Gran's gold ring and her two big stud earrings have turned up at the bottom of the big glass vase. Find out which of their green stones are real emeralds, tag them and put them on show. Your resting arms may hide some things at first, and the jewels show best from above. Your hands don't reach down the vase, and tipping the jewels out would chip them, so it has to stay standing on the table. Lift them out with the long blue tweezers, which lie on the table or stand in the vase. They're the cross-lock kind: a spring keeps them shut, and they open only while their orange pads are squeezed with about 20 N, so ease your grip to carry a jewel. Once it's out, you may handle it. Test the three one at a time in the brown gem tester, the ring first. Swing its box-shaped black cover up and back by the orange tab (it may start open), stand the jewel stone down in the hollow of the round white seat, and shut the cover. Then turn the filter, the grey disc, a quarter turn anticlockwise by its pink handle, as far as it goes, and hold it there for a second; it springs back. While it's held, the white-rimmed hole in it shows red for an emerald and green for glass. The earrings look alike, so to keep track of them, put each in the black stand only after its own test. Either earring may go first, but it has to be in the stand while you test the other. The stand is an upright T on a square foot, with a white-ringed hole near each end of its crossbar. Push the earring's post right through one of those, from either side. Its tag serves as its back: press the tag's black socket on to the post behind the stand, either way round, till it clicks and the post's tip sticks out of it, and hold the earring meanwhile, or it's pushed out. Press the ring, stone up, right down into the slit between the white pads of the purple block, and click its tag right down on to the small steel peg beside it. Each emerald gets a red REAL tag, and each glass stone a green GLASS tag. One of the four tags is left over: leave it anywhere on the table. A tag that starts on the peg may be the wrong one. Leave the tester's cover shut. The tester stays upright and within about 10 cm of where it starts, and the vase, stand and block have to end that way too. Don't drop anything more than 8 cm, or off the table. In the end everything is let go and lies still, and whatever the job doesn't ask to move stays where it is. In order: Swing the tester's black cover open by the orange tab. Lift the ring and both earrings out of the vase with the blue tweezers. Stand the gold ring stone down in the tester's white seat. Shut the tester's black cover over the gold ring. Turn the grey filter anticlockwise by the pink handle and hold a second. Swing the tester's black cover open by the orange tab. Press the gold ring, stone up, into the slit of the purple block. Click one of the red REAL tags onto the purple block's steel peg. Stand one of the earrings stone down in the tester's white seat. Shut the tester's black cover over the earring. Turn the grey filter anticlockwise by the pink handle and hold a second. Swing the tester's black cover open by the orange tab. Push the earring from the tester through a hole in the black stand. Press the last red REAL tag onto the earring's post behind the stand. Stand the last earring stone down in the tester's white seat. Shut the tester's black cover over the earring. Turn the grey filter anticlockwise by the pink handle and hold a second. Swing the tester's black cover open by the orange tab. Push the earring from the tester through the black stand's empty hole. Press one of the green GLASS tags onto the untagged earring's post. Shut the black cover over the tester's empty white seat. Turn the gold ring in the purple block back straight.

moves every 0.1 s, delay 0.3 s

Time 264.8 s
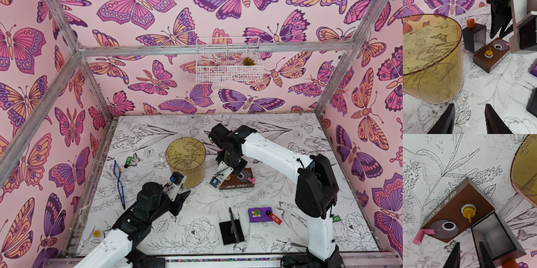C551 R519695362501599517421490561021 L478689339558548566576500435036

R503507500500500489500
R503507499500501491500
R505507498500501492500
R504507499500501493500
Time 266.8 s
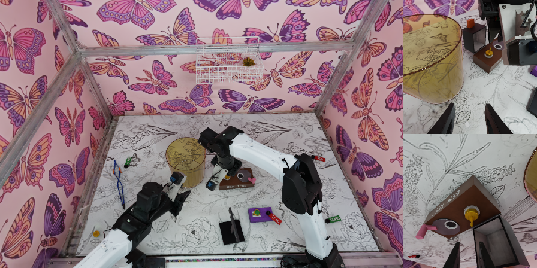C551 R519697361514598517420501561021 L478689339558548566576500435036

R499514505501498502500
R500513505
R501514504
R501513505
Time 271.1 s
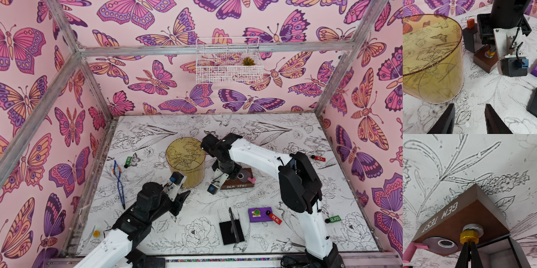C551 R520706362512598514420502559003 L478688339558548567576500435036

R500461482491507523500 L535481489514516492500
R501466478488507524500 L539478488516518491500
R500471475487507524500 L541473488518519490500
R499472475487507525500 L541470488520519489500
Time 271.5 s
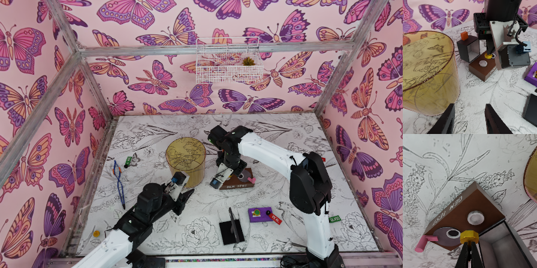C551 R521696360497600507424493564003 L484683338565537566570502429036

R497470475487507526500 L541469487521519488500
R496468476487507526500 L541467486521519488500
R495466477487508527500 L541465487521519487500
R496467476486508527500 L540465489521518488500
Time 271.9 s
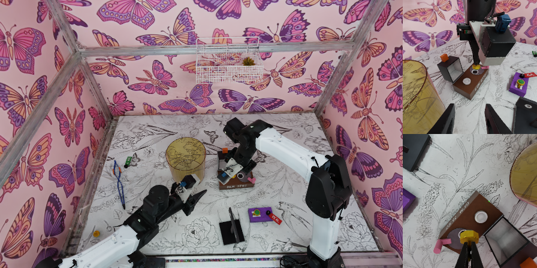C551 R524689354476597495431487571003 L496678336579523557557508418036

R496467475486508527500 L539467495517514489500
R496468476487507526500 L537467500515510490500
R494473481490505520500 L527471500511506492500
R493475483491505519500 L519480500508504495500
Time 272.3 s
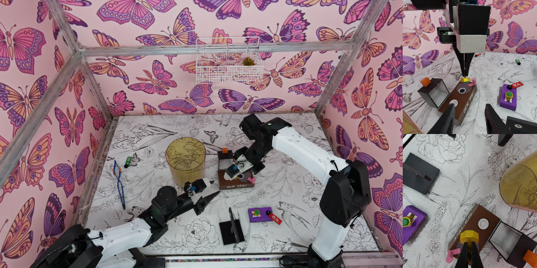C551 R525682349457589487440482578003 L507675334587511547546514412036

R494476484492505518500 L513488500505502497500
R497478484492505517500 L511494501503501499500
R496479489495504515500 L509498500
R495481491496503513500 L506498500
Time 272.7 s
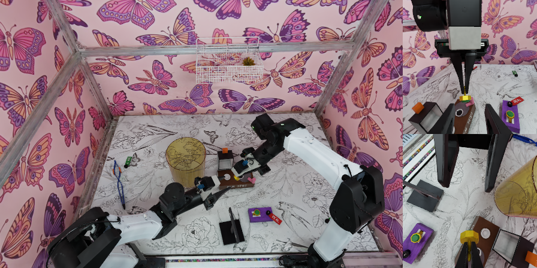C551 R525676344441579481448481583003 L515668335590500543542519411036

R495483492495503512500 L505498500
R496484492495503512500 L505499499
R497484492496504512500 L504499499
R497484491496503511500 L504499499
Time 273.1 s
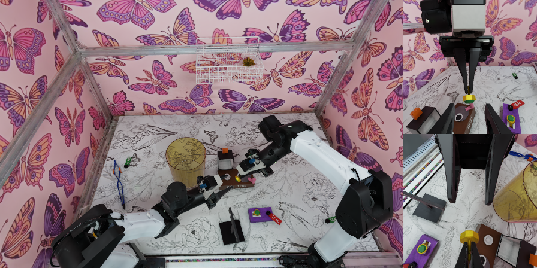C551 R526672341432570478453481586003 L516668335591499542541520411036

R497484492497503510500 L503499500
R496486495498502508500 L502500500
R497490495499502507500
R497492496499501505500
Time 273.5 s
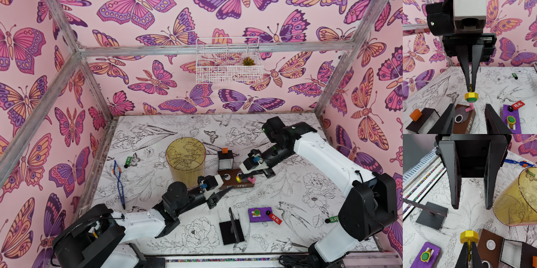C551 R526670340427564477456482588003 L517667335591499542541521411036

R497492497500501505500
R497492498500501504500
R497492498500501504500
R498493498501501503500
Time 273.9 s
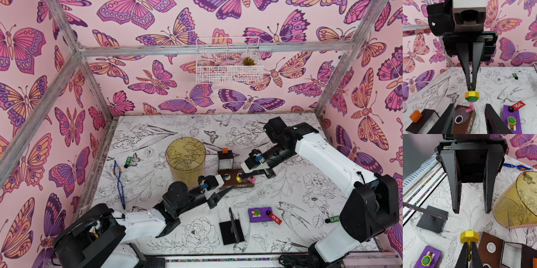C551 R526669339425562477457482589003 L517667335591499541541521411036

R498496499
R499498500
hold
hold
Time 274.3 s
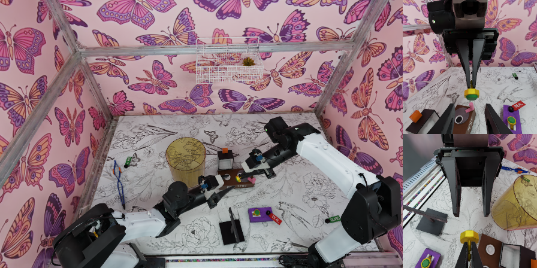C551 R526667339423560477459480589003 L517667335591499541541521411036

hold
hold
hold
hold
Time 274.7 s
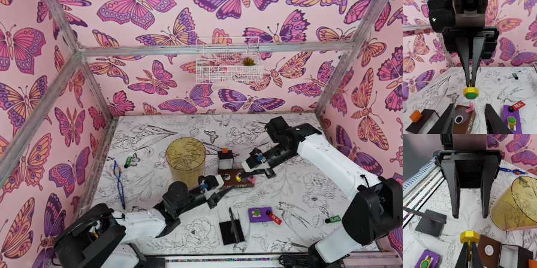C551 R525666339422559478459480589003 L517667335591499541541521411036

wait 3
L504501501
L509502503
L511502505499500501500
L510500505
L508497505
L507499504
L507501504
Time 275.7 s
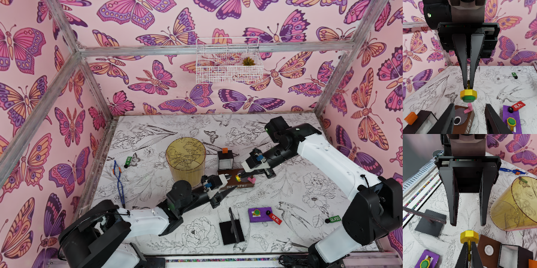C551 R525666339422559478459480589003 L520668336591500541540521411036

L507501504
L505500503
L502499502
hold
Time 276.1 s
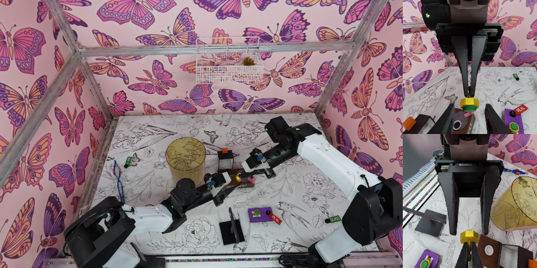C551 R525666339422559478459480589003 L523668337591501541540521411036

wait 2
L500499500500499499493
L500499500500499499493
L500499500500500499486
L499499500500500499486
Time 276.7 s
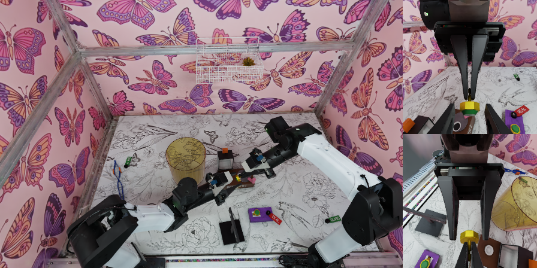C551 R525666339422559478459480589003 L524668338591501541540521411034

L499499500500500499486
L499499500500500500487
L499499500500500500493
L499499500500500500493
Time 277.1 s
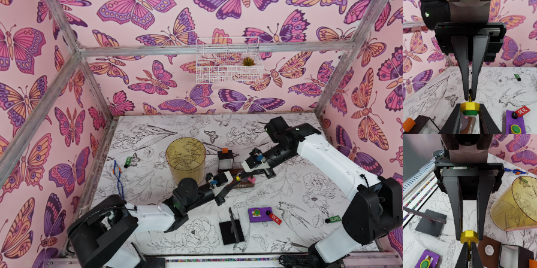C551 R525667339423559478459480589003 L524668338591501542541521411021

L499499500500500500493
hold
hold
hold
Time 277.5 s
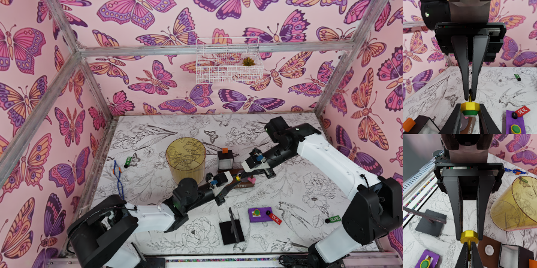C551 R525667339423559478459480589003 L524668338591501542541521411021

R500500500500500500517
R500500500500500500517
R507495502500500500511
R514490504
R520484506
R522480506
R515485501
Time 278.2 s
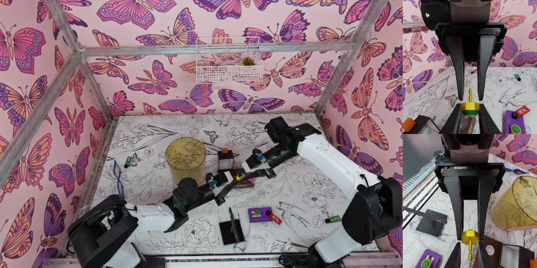C551 R527666339423559477459481589019 L524668338591501542541521411021

R508492497
R503496495
R502497497
R501497499
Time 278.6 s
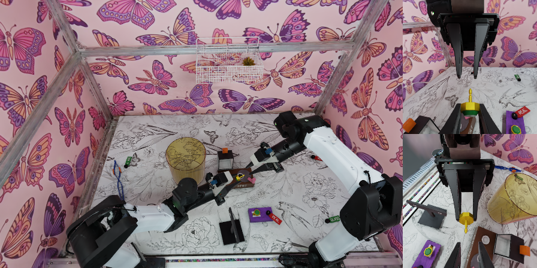C551 R532662341423560479460480589019 L524668338591500542541521411021

R501496500
R501496501
R501497501
hold
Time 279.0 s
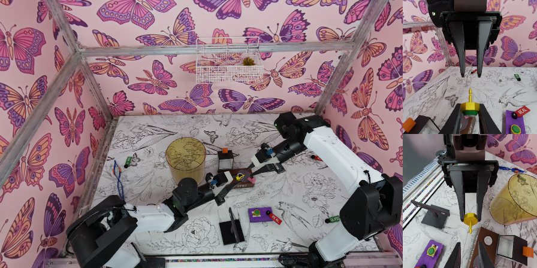C551 R532662340423560477459481589019 L524668338591501542541521411021

hold
hold
hold
R505502503500502498512 L498504495499501501490
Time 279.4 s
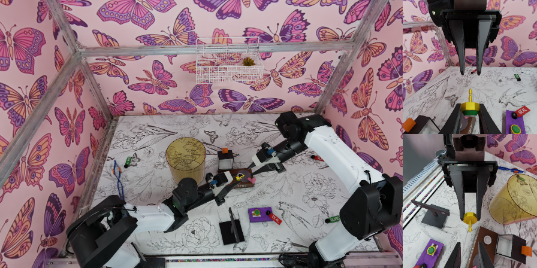C551 R532662341423560478459480589019 L524668338591501542541521411021

R511506507499503496512 L495508490498501502490
R522512513499506491507 L490516480496503505490
R531519518499507486500 L487525473493504507490
R532521518499507484500 L488527471493505508490
R535523518499507483500 L488530469492505509490
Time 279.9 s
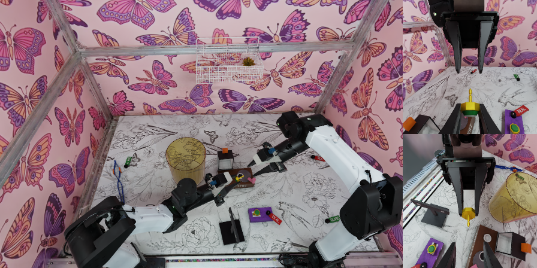C551 R534662342423560479461481590031 L523668337591501542541520411021

R537524518499507482500 L487533468491505510490
R539525519499507481500 L486535466490505510490
R540526519499508480500 L485536466489505511490
R540526519499508479500 L484538466489505511490
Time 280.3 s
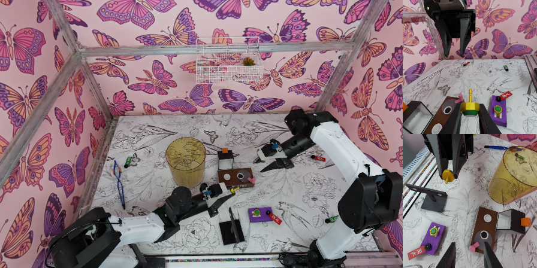C551 R543667348428568485467487594031 L518674328592509537535518408021

R541525519499508479500 L484538467489504512490
R542525522499509479500 L483539467489504512490
R543525523498510479500 L483540468489504513490
R543525523499510479500 L482540469489503513490
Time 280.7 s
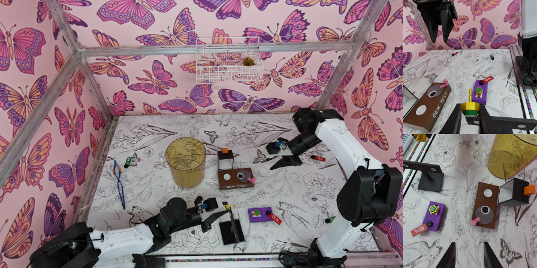C551 R554673354439578489473492596031 L514681316594518530528513405021

R543525524499510479500 L484539472489502513490
R543525525499510479500 L487537475490502512490
R543524525500510479500 L489535478491501512490
R544524525500510479500 L496530486493500510490
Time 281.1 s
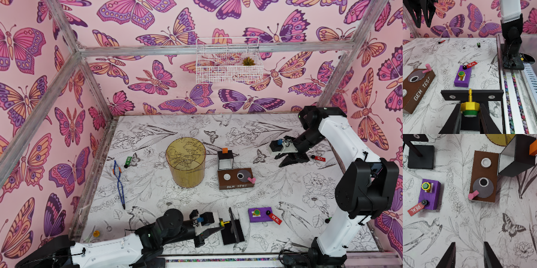C551 R566680361452587492481499598031 L509688305594528522520508402021

R545523525500511479500 L502522492495499507490
R545522525500511479500 L506517498496498505490
R545523526500511478500 L508509501498497502490
R546523525500511478500 L509501503
